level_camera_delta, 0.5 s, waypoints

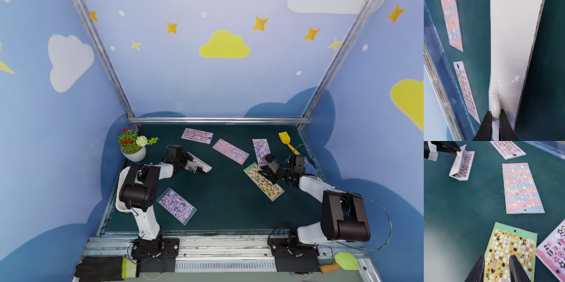R 268 795 458, -67 55 50, 61 2 79, 28. L -111 852 559, 41 66 63, -37 76 -54, 9. Camera 893, 1 77 64, 100 -1 0

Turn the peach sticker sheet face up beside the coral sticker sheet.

R500500500500500500499 L532515541496512502493
